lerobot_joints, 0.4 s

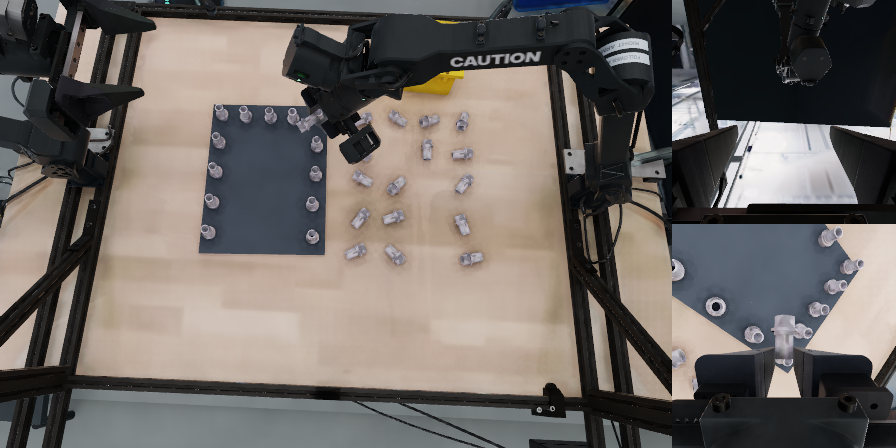R joints -5 119 103 -48 10 130, 72 40 126, 20 39 -90, 69 60 41, 14. L joints 0 25 44 -20 0 1, 0 223 362, 0 -100 -4, 100 0 1, 80. Camera -296 -3 768, 28 0 -96, 4 -100 1
{"right_j1.pos": -4.6, "right_j2.pos": 119.0, "right_j3.pos": 102.6, "right_j4.pos": -48.4, "right_j5.pos": 9.5, "right_j6.pos": 130.3, "right_grip.pos": 18, "left_j1.pos": 0.0, "left_j2.pos": 25.5, "left_j3.pos": 43.6, "left_j4.pos": -20.5, "left_j5.pos": -0.4, "left_j6.pos": 0.7, "left_grip.pos": 100}

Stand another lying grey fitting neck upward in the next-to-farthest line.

{"right_j1.pos": -1.1, "right_j2.pos": 126.7, "right_j3.pos": 112.7, "right_j4.pos": -52.3, "right_j5.pos": 19.6, "right_j6.pos": 117.7, "right_grip.pos": 0, "left_j1.pos": 0.0, "left_j2.pos": 25.5, "left_j3.pos": 43.6, "left_j4.pos": -20.5, "left_j5.pos": -0.4, "left_j6.pos": 0.7, "left_grip.pos": 100}
